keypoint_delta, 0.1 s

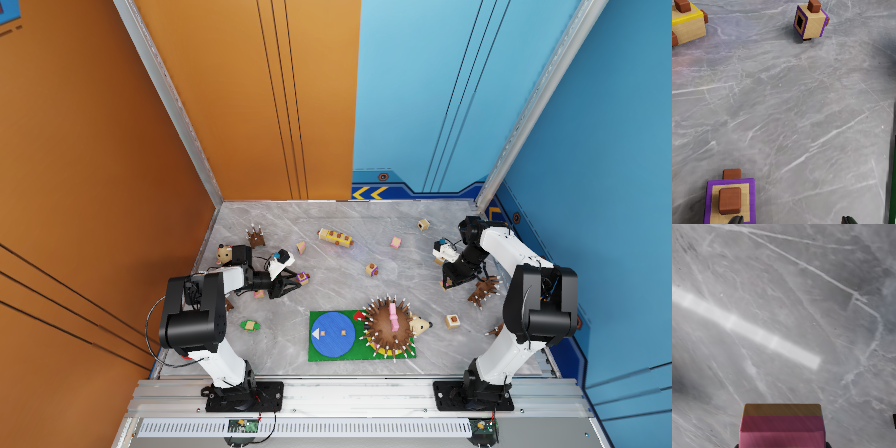R 357 793 418, -16 98 -8, 90 18 40, 31. L -138 807 441, 83 48 27, 39 -16 -91, 45. Camera 884, 0 76 65, 100 1 0

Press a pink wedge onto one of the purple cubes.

R500500500528506512472494488 L472511484496511521471497538
